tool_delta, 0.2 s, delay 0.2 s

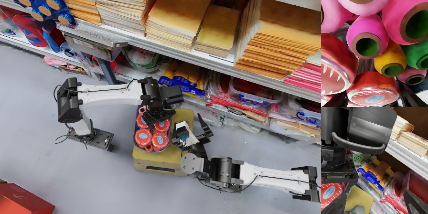R 92 713 201, -19 20 96, 88 -40 26, 88. L -3 832 232, 14 97 -20, 83 0 56, 74. Camera 705, -1 94 34, 100 1 0

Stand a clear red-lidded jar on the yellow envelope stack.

R500500500500500500499 L501497498500500501499
